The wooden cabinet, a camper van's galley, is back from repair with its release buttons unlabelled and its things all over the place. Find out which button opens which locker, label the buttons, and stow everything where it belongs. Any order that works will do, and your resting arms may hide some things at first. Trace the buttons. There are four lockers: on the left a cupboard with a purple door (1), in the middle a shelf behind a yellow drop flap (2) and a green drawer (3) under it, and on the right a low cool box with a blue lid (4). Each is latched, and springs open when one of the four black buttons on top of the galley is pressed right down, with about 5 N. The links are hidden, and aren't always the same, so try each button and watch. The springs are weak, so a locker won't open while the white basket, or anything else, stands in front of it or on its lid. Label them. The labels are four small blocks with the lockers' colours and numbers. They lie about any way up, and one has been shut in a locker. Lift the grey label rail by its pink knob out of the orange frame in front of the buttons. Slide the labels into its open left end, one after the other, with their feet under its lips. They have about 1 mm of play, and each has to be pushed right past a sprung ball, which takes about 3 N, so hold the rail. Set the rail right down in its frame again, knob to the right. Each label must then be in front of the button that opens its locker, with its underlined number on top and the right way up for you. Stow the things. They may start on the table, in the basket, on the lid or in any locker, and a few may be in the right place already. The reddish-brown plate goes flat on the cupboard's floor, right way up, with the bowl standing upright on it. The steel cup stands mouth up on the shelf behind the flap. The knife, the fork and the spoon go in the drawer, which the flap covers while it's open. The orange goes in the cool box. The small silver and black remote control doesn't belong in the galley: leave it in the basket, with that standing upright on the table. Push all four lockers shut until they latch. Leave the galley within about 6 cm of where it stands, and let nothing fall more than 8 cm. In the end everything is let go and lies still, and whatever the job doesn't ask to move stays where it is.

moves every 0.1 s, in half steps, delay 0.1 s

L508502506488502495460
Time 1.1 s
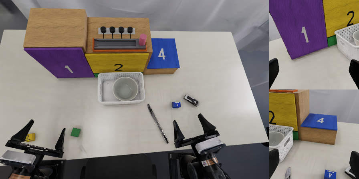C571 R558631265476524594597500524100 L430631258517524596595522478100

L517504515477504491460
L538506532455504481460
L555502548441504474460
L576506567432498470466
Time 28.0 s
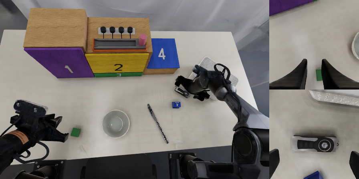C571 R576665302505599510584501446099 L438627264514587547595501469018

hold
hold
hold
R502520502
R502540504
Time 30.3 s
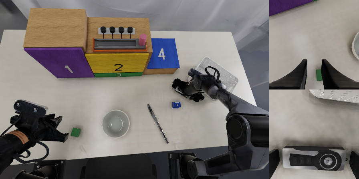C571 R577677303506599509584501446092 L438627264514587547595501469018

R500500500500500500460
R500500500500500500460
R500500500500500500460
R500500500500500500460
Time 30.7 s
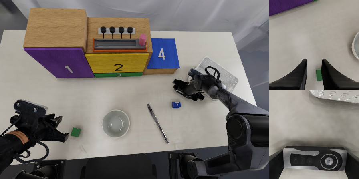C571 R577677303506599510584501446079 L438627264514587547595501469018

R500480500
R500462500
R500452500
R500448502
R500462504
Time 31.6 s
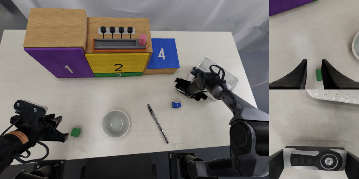C571 R577671302506599508584500445079 L438627264514587547595501469018

R498486508
R498488506
R498492504
R500496500
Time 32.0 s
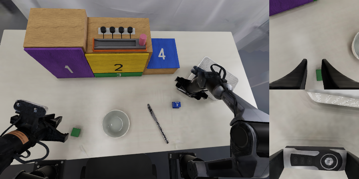C571 R577670303506599510584500445079 L438627264514587547595501469018

R500500500
hold
hold
R512476501500506500490
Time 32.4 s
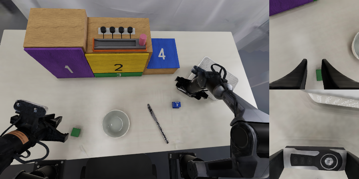C571 R577669303506599510584500445079 L438627264514587547595501469018

R524450502498510502490
R544412505498518504490
R558390508498522504490
R571398516500520502490
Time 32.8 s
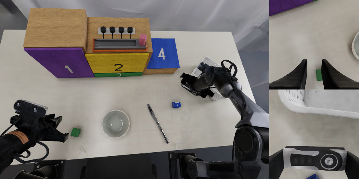C571 R581660305505599509580501440079 L438627264514587547595501469018

R577418523500516500490
R598460540500512498490
R617492557498512498490
R617554553494518500490
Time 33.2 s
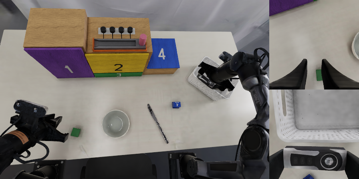C571 R595646310507599510574502432079 L438627264514587547595501469018

R607600545492522501490
R576624527494530504490
R553626517500534504490
R527600510504534502490
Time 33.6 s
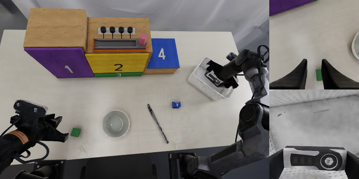C571 R611661317506600505565500424079 L438627264514587547595501469018

R512578505504530502490
R502560500502520502490
R500548500502510502490
R500534498
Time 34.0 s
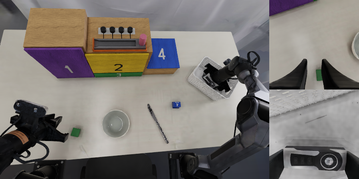C571 R613672318506600506554502416079 L438627264514587547595501469018

R500524498
R502516498
R500514496
R500512496
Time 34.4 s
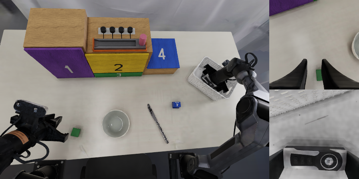C571 R613674318506600507554503416079 L438627264514587547595501469018

R500512496
R500510496
R500508498
R500504498
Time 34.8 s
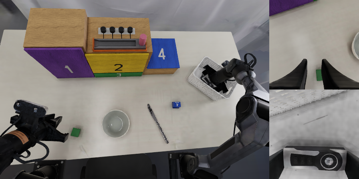C571 R613675318506600506553502415079 L438627264514587547595501469018

hold
hold
hold
R500500500500500500519 L500502500500500500481
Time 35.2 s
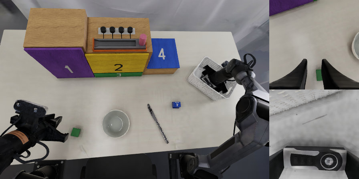C571 R613676317506600506553502415079 L438627264514587547595501469018

R500500500500500500519 L500500500500500500481
R500500500500500500516 L500500502500500500494
hold
hold
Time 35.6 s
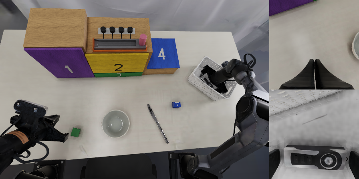C571 R613676317506600506553502415097 L438627264514587547595501469000

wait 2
R498474498 L511492523
R498450496 L521482545500502498500
R495418492504494496500 L541464585504504496500
R493396492508488495500 L557452614506506496500
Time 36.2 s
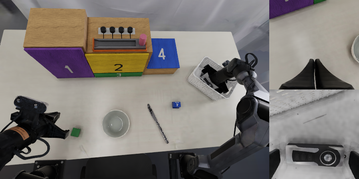C571 R613673317506600507553503415097 L440625268514587547595501469000

R483374477517474487500 L570446633508506495500
R473364458521464483500 L573444639510504495500
R462358441527458480500 L573446639510504495500
R460356441532454476500 L575446639512504495500
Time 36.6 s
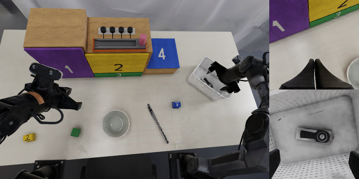C571 R611652312510598517562507422097 L450617289517586548594500466000

R456356439536456472500 L573448639514502493500
R454356439538456470500 L574450637514502493500
R452358437540460466500 L569456639514502493500
R452358437542460465500 L563462640516502493500
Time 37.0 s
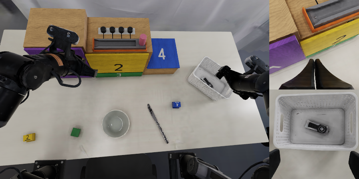C571 R605629301518590539579511440097 L461609314520581555594500465000

R452358437544464463500 L555480642516500495500
R452360437546466463500 L549494641516500495500
R455376443542470465500 L540510627514500497500
R461392449538474468500 L531518610512498497500
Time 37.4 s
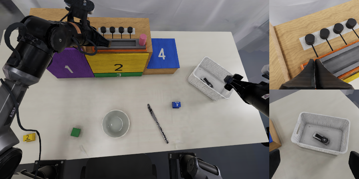C571 R597606290524573564590508458097 L470606338523574563594500465000

R472422464528482474500 L521520579510500499500
R480442475521488481500 L514516557508500499500
R489468487511494489500 L506506530
R494482496506496492500 L501496516
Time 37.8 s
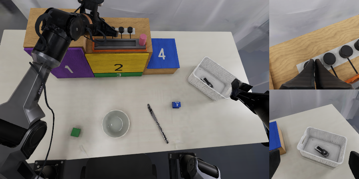C571 R593593284526559577594503467097 L474611351524572565594501465000

R496492500502496494500 L499492508
R498492500502496496500 L500490506
R498494502502496496500 L502490506
R498492502502496496500 L502490506
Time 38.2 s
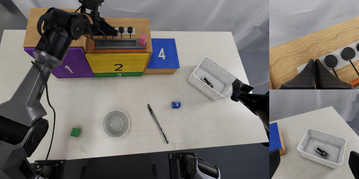C571 R593593284526558577595502467097 L474611352524572566594501465000

R498494500 L502492504
R500496500 L500496504
hold
hold
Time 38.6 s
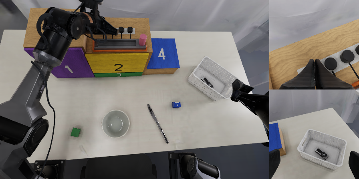C571 R593592284525557578595501469097 L474610352524570567594501465000

hold
hold
L498514500
L496530502
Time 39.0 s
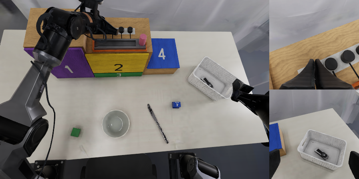C571 R593592284525557578595501469097 L474610353524570567594501465000

L494546500496498502500
L492548496494498502500
L491560485486500505500
L490588475475500508500
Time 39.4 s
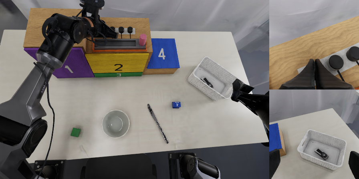C571 R593592284525557578595501469097 L474615353524570567594501466000

L488600471469500510500
L486602469467500510500
L486600469467500512500
L488596471469500510500
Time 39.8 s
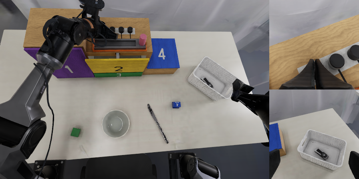C571 R593592284525557578595501469097 L474616353524570567594502466000

L488596471469500510500
L488596471469500510500
L491570479478500507500
L493544486486500505500
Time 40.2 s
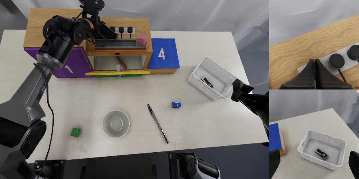C571 R593592284525557578595501469097 L474616353524570567594502466000

L496516494494500502500
L498488498502500498500
L498476498
L498464496
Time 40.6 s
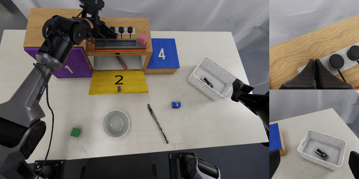C571 R593592284525557578595501469097 L474615353524569568594502465000

L518476495496502500500
L541490493494506500500
L551502493494508502500
L557510492492510501500
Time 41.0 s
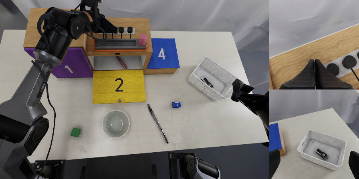C571 R593592284525557578595501469097 L476609355525568569593502464000

L541512489492506501500
L523510487494504502500
L511508489
L509506491
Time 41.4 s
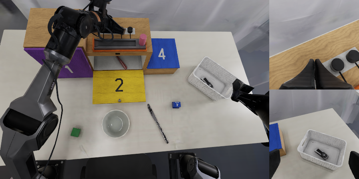C571 R593592284525557578595501469097 L481610355527569567592502461000

L509506491
L509506491
L506506492
L504504494
L502502496
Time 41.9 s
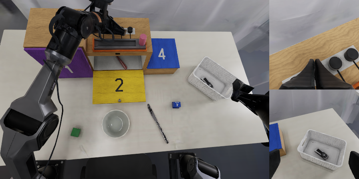C571 R593592284525557578595501469097 L482610354527570566592502461000

hold
hold
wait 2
L500514500
L500526500
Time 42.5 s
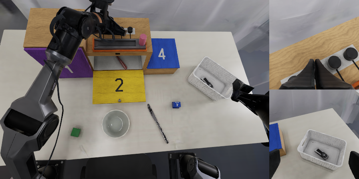C571 R593592284525557578595501469097 L482611353527571566592501461000

L500538500498500500500
L500538502498500500500
L496560494488500505500
L493592486477500511500
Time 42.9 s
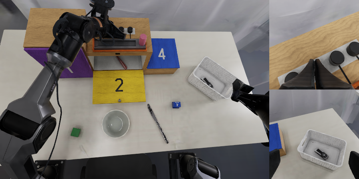C571 R593592284525557578595501469097 L482615353527571565592501461000

L491600483473500512500
L491604479471500512500
L491600481471500510500
L491596481473500510500
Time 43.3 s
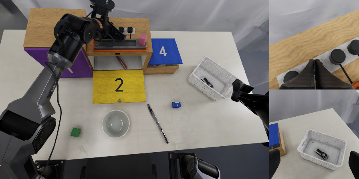C571 R593592284525557578595501469097 L481616353526571565592501461000

L491596481473500510500
L491596483473500510500
L495570490482500507500
L498544496490500503500
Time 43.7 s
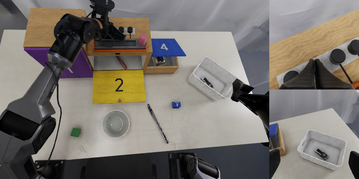C571 R593592284525557578595501469097 L481616353526571565592501461000

L500514502498500500500
L503486508506500496500
L502474506
L502462504
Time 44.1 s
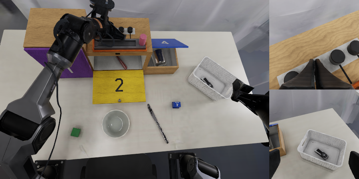C571 R593592284525557578595501469097 L482615353527570566592501461000

L522472503504504498500
L542482503508506497500
L554492503510508495500
L556496506510508495500
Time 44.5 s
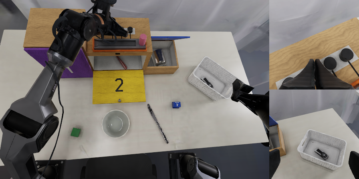C571 R593592284525557578595501469097 L485611353529569567591501459000

L536494508508506495500
L515490509506502496500
L503490510506500496500
L501488510506500498500
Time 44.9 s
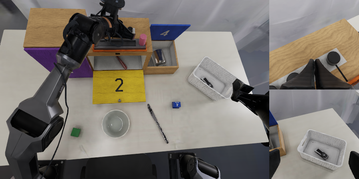C571 R593592284525557578595501469097 L491612353531567567590501457000

L501492508
L501492508
L502494506
L502496504
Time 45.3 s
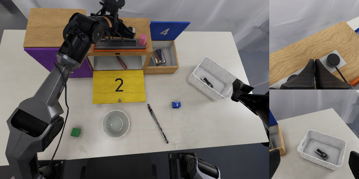C571 R593592284525557578595501469097 L491611353532566568590501457000

L500496504
hold
hold
hold
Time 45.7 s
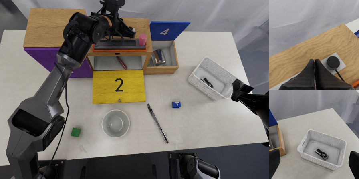C571 R593592284525557578595501469097 L491610354532565569590501457000

hold
L498516500
L498530500
L498548498496500502500
L496550496494500502500
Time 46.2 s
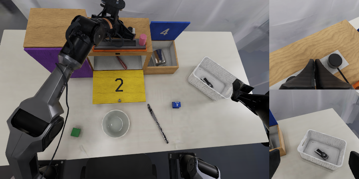C571 R593592284525557578595501469097 L491614354532566568590501457000

L493564488486500507500
L489596479473500512500
L488606475469500514500
L486612473467500516500
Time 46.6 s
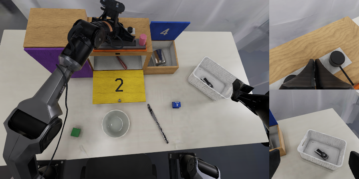C571 R593592284525557578595501469097 L491616354532565569590501457000

L488608475469500514500
L488606475469500514500
L488606475469500514500
L488604475469500514500
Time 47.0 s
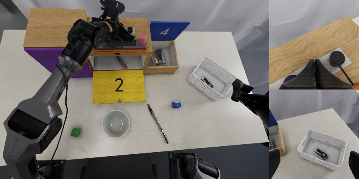C571 R593592284525557578595501469097 L491616354532565569590501457000

L489582481477500511500
L493560486484500507500
L497528492492500503500
L498500498500500500500
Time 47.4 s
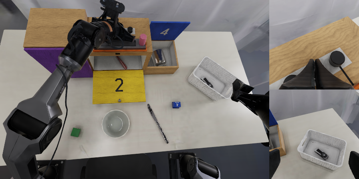C571 R593592284525557578595501469097 L491616354532565569590501457000

L498484498
L498468498500500500500
L506478496498506500500
L512486495500512500500
